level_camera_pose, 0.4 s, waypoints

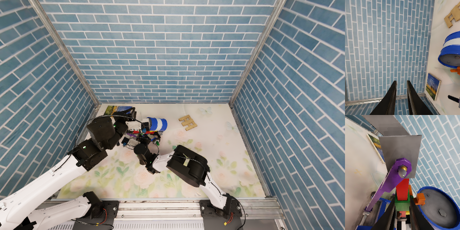R -189 682 419, -30 11 95, 53 -81 26, 26. L -174 446 392, 30 14 95, 4 99 -16, 21. Camera 801, 1 77 64, 100 -1 0
R453671355470511595553419526026 L456612348530514595504599484021

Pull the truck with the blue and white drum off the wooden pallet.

R450670354472512595552419526015 L456612348530514595504599484020
